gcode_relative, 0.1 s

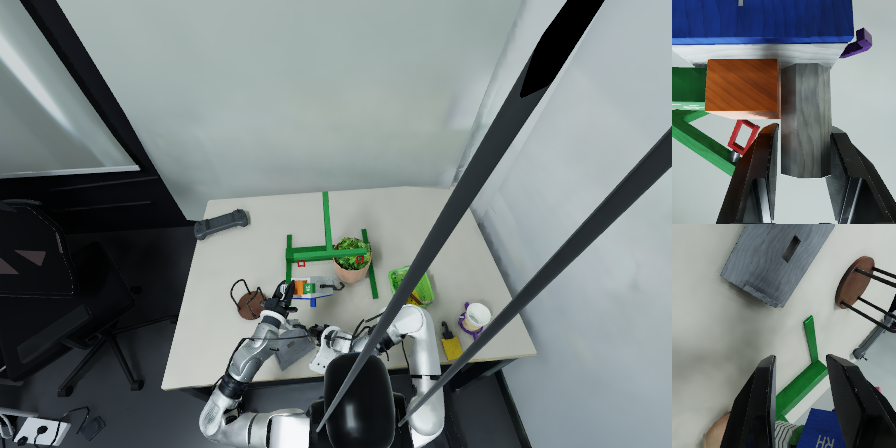R 256 91 121, 45 50 -74, 19 75 63, 29. L 344 159 261, 95 -31 -4, 27 86 -43, 24. Camera -59 41 1023, 62 -3 -78, -6 -100 -1

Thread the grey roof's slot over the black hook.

T1 G91 G1 X-0.4 Y2.4 Z-5.1 A-2.4 B-2.0 C2.6 S28.2
T2 G91 G1 X0.0 Y0.0 Z0.0 A0.0 B0.0 C0.0 S0.0
